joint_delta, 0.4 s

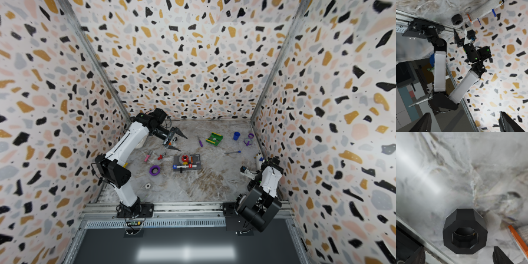R joints -42 66 41 -66 -3 -90, 121 -402 74, 4 5 -100, 75 -66 0, 69. L joints -24 104 111 -84 63 -79, 253 25 328, -28 -86 -43, 80 -46 39, 70. Camera -138 -48 898, 64 -2 -77, -1 -100 1

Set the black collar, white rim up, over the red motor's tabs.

R496507504505534490501 L506508492486523490502
